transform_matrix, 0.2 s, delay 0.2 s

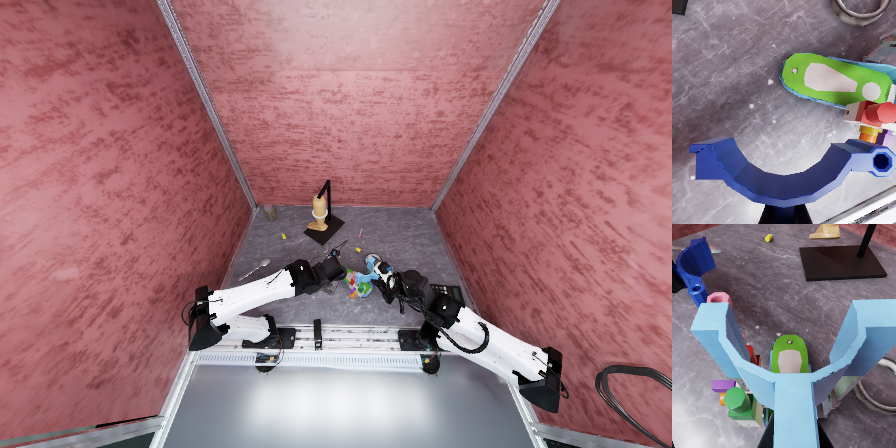R 175 -104 177, 57 64 -51, 76 -65 2, 14. L 175 75 174, 43 -21 -88, -43 -90 1, 8. Camera -130 52 873, 64 0 -77, 1 -100 1
right matrix: 0.320 0.756 0.571 0.175 0.401 -0.654 0.642 -0.104 0.858 0.023 -0.512 0.177; gripper: 0.014
left matrix: 0.794 -0.432 0.428 0.175 -0.377 -0.902 -0.212 0.075 0.477 0.007 -0.879 0.174; gripper: 0.008

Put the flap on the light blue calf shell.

right matrix: 0.310 0.767 0.562 0.173 0.408 -0.642 0.649 -0.101 0.859 0.028 -0.512 0.177; gripper: 0.000
left matrix: 0.781 -0.446 0.437 0.175 -0.366 -0.894 -0.258 0.056 0.506 0.042 -0.862 0.185; gripper: 0.000
